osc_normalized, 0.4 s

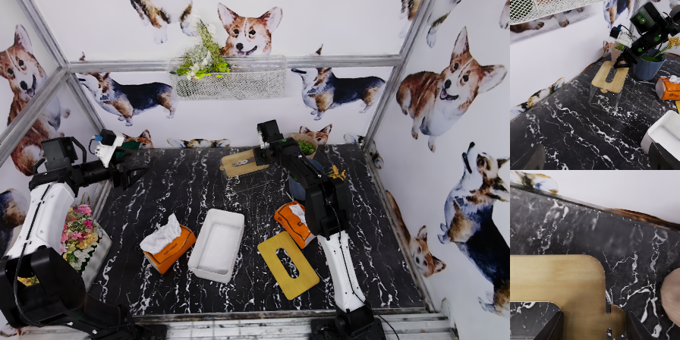R 587 -98 121, 60 18 -78, 29 -96 0, 50. L 403 281 311, 60 -73 -32, -77 -64 1, 84. Camera -128 -48 882, 65 -1 -76, -3 -100 -1

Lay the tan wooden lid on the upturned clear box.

[0.000, 0.000, 0.000, 0.000, 0.000, 0.000, 0.81, 0.000, 0.000, 0.000, 0.000, 0.000, 0.000, -0.83]
